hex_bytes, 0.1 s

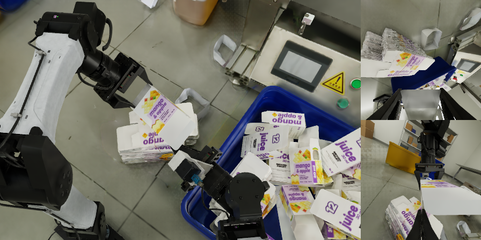R -15 571 243, -73 -3 68, 63 -43 65, 3. L -96 588 378, 55 83 3, 61 -43 67, 63. Camera 802, 0 89 46, 100 0 0

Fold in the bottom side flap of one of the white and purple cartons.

7FA808800800800800FAF7F780280380F7F580A5E8
